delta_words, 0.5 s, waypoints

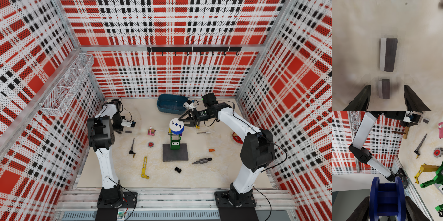R 82 630 448, -97 18 -19, 16 98 15, 47. L -318 871 549, 0 100 -1, -5 -1 -100, 48. Camera 895, 0 77 64, 100 0 0

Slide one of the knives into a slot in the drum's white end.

R right 0 tipaway 0 close 13 L right 2 down 7 away 5 tipaway 1 close 1
